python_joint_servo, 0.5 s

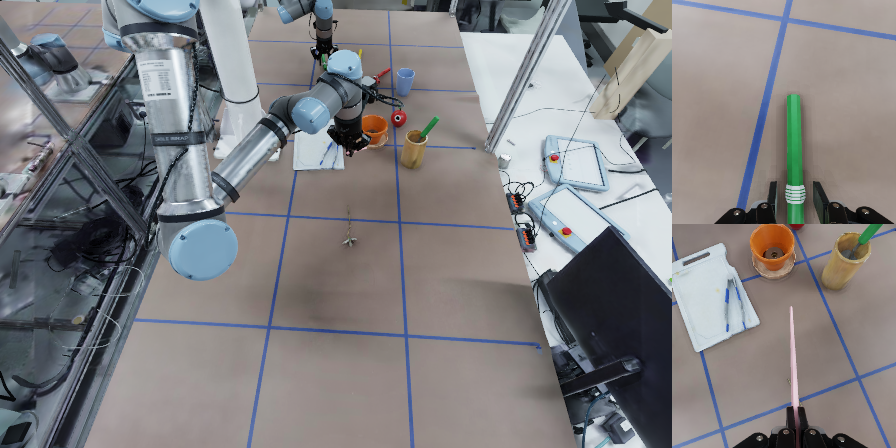R joints 51 -83 129 -92 126 -15, 411 -345 273, 6 16 -98, 93 -36 0, 7. L joints -26 -73 -112 -113 -105 192, 262 566 24, -4 26 -97, 98 18 1, 40. Camera 410 -1123 1006, -3 57 -82, 100 5 0
right.servo_j([0.896, -1.443, 2.245, -1.611, 2.191, -0.258])
right.gripper.move(0.007)
left.servo_j([-0.459, -1.276, -1.959, -1.966, -1.830, 3.357])
left.gripper.move(0.040)

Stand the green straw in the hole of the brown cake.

right.gripper.move(0.000)
left.servo_j([-0.455, -1.283, -1.944, -1.975, -1.828, 3.353])
left.gripper.move(0.000)
